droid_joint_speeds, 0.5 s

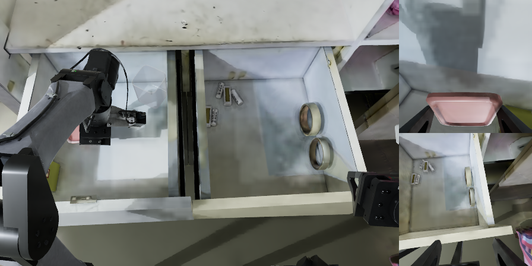R joints -43 47 74 -82 -23 -31, 169 -292 292, 65 -7 -76, -8 -100 2, 65. L joints -7 106 78 -53 -19 80, 376 247 80, 17 32 -93, -98 -5 -20, 79. Camera 53 1 728, 42 -3 -91, -2 -100 2

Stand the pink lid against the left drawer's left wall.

[0.00, 0.00, 0.00, 0.00, 0.00, 0.00, 0.28, -0.06, -0.06, -0.05, 0.06, -0.24, -0.72, 0.58]
